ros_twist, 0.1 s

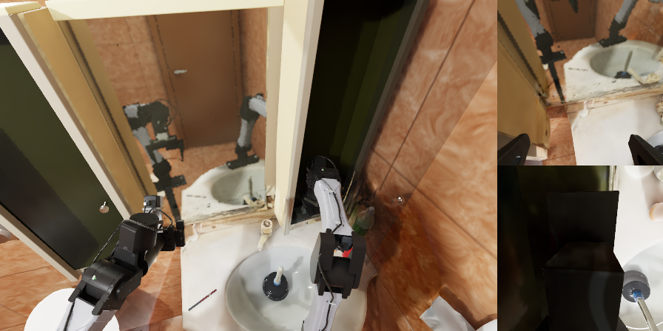R 414 -299 164, 20 -8 -98, -95 -27 -18, 32. L 280 176 316, 84 1 -54, 0 -100 -1, 92. Camera -69 -60 895, 71 -1 -71, -3 -100 -1

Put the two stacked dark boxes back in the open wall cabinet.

right_twist: {linear: {x: 0.000, y: -0.001, z: 0.004}, angular: {x: 0.00, y: 0.00, z: 0.00}}
right_gripper: {position: 0.027}
left_twist: {linear: {x: 0.000, y: 0.000, z: 0.000}, angular: {x: 0.00, y: 0.00, z: 0.00}}
left_gripper: {position: 0.092}
